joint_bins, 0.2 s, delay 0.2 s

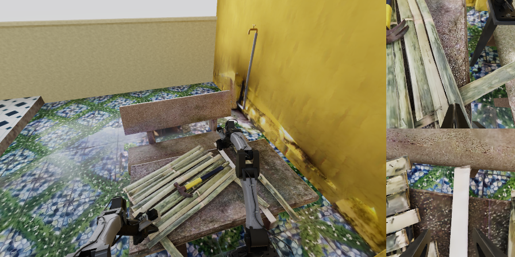R joints -13 145 135 -47 -10 -18, 608 -372 77, 55 5 -83, 12 -99 2, 55. L joints -3 71 36 -49 50 84, 180 125 91, 2 -77 -64, -100 -2 -1, 3. Camera -226 77 901, 78 -23 -59, -29 -96 0

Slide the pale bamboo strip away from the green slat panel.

128 130 131 126 128 129 153 128 128 128 128 128 128 0
